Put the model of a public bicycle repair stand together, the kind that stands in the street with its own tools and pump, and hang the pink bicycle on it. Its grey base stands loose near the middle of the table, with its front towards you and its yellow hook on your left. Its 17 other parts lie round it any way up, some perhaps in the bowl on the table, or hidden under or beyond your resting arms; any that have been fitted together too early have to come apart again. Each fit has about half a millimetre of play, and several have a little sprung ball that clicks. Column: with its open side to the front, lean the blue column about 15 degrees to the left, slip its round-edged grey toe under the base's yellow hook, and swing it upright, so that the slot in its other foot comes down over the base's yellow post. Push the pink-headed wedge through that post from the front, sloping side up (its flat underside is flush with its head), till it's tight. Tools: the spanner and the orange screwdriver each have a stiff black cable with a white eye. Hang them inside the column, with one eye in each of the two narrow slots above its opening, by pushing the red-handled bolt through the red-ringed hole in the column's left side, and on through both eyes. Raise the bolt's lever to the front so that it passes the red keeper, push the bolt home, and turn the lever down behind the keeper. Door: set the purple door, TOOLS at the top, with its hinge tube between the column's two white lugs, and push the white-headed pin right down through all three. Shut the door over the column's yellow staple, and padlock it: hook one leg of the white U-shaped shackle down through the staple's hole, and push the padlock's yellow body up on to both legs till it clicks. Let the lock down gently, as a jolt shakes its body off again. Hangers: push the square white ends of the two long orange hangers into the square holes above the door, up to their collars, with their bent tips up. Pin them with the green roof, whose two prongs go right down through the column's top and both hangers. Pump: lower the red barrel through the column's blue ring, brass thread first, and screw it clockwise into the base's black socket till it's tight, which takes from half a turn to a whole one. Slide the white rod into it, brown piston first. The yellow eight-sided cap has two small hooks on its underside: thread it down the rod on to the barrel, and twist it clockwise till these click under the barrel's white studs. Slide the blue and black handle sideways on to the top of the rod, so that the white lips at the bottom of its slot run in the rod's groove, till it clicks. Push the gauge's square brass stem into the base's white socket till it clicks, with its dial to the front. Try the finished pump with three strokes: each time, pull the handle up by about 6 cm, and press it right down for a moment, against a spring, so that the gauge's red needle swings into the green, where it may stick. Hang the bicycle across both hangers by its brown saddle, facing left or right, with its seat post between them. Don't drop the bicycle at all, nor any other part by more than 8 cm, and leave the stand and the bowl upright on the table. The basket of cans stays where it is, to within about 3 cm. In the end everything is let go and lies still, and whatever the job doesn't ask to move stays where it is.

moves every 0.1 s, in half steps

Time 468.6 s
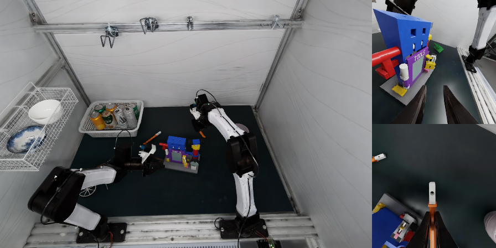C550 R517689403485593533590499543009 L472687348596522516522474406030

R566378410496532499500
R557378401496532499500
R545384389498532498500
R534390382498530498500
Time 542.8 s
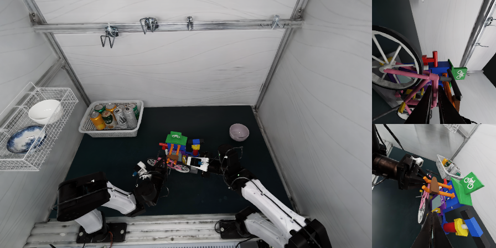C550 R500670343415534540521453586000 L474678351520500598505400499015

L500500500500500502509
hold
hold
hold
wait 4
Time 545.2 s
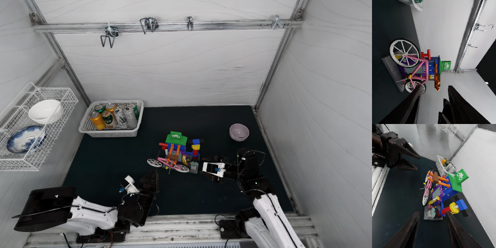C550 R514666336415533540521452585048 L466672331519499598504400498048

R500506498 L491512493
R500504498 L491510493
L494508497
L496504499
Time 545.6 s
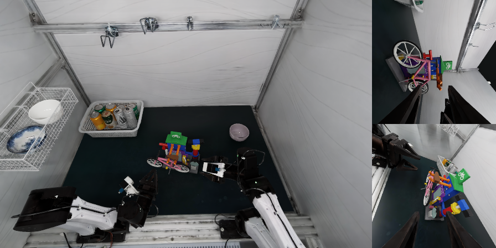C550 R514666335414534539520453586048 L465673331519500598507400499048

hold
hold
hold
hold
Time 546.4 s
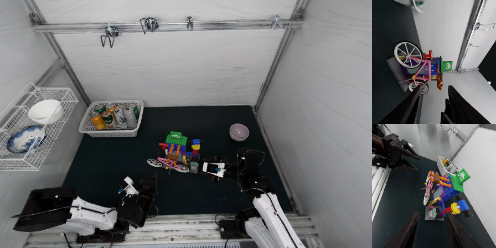C550 R514666335414534539520453586048 L465674331519500598507400499048

hold
hold
hold
hold
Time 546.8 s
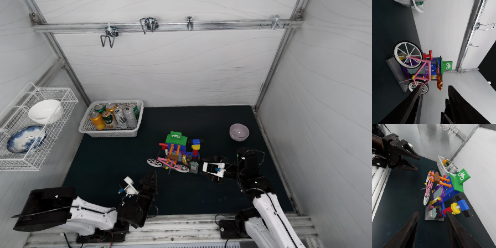C550 R514666335414534539520453586048 L465674331519500598507400499048

done
